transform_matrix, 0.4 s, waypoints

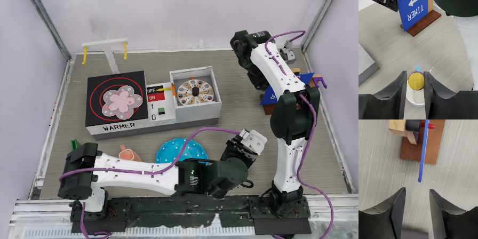R 405 -287 175, 19 -64 -74, -97 -26 -3, 31. L 119 -169 263, 77 -62 -17, -64 -77 -8, 22. Camera -193 7 938, 51 2 -86, -1 -100 -3
right matrix: 0.170 -0.966 0.195 0.405 -0.721 -0.257 -0.644 -0.287 0.672 -0.030 -0.740 0.175; gripper: 0.031
left matrix: 0.084 -0.635 0.768 0.119 -0.169 -0.768 -0.617 -0.169 0.982 -0.078 -0.172 0.263; gripper: 0.022

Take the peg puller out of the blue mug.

right matrix: 0.222 -0.932 0.288 0.399 -0.694 -0.358 -0.624 -0.278 0.685 -0.062 -0.726 0.180; gripper: 0.038
left matrix: 0.075 -0.686 0.724 0.139 -0.263 -0.714 -0.649 -0.165 0.962 -0.142 -0.234 0.275; gripper: 0.000
